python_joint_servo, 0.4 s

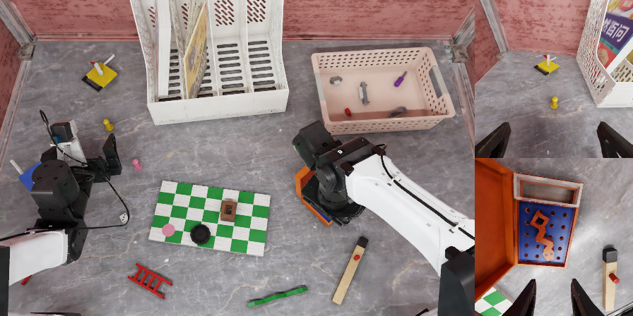R joints 29 96 66 -59 6 68, 264 -182 68, 6 -11 -99, -63 -78 5, 38. L joints 2 88 20 50 -4 -4, 388 316 105, 95 7 -32, 9 -99 5, 94. Camera 12 -6 847, 42 1 -91, 2 -100 -1
right.servo_j([0.503, 1.680, 1.144, -1.029, 0.111, 1.188])
right.gripper.move(0.038)
left.servo_j([0.032, 1.537, 0.349, 0.879, -0.069, -0.070])
left.gripper.move(0.094)

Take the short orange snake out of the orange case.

right.servo_j([0.504, 1.667, 1.123, -0.968, 0.140, 1.249])
right.gripper.move(0.036)
